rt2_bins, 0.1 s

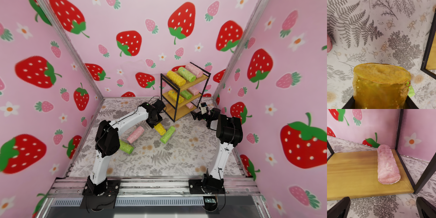R 534 -343 66, 83 48 -29, 50 -87 -3, 92. L 381 1 107, 25 -7 -97, 60 -77 21, 50. Camera -52 -56 799, 64 0 -77, -1 -100 0

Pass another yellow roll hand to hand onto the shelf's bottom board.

0 111 140 135 125 131 130 3 126 126 130 125 128 134 211
